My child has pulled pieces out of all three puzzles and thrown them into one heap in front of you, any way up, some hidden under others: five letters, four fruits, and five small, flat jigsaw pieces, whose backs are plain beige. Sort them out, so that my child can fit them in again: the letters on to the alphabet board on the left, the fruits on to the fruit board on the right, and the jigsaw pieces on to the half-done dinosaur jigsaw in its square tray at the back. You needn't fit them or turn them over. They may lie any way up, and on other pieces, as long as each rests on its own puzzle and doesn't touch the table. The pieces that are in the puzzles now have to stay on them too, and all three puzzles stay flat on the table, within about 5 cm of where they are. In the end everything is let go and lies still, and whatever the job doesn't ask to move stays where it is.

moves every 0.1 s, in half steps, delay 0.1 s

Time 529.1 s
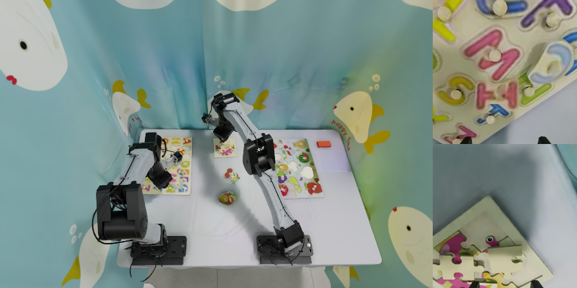C558 R511721393502600501555498584045 L446716337499600499571500429050

R520474429492528499511
R514458429503536503500
R509460431511538506500
R504474440514540507500
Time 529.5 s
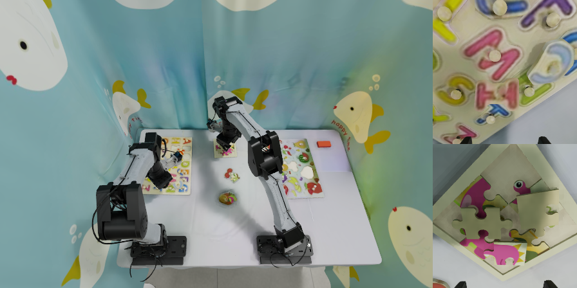C558 R518717377505600494567501574056 L446716337499600499571500429050

R499492436513540506500
R496502431509540505500
R497502429509540505500
R498498432509540505500
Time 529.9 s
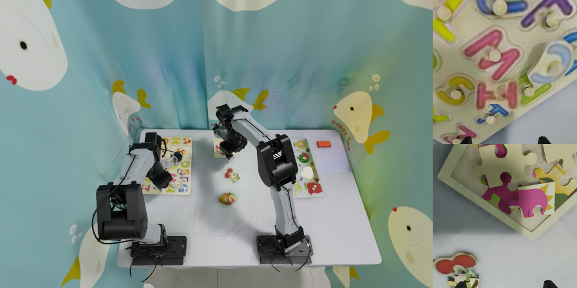C558 R520717364505600495579499561056 L446716337499600499571500429050

R495496458508530507500
R495496460508528507500
R497500461506528506500
R501504449502526505500
